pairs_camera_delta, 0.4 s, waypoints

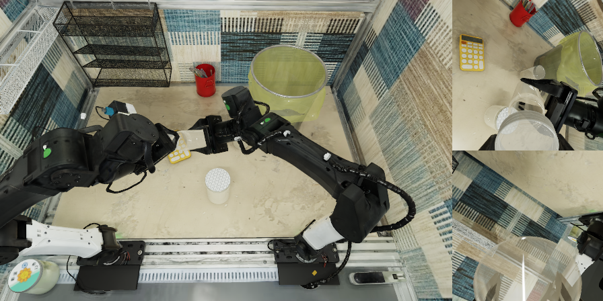R -95 -29 697, -87 18 45, 21 98 0, 52. L -141 -19 575, 33 -25 91, 76 -50 -41, 55. Camera 842, 1 -52 -85

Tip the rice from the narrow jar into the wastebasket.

R: grip=-41 | L: position x=+18 y=-2 z=+32 rotation rx=-0.1 ry=-0.2 rz=+0.1 grip=-40
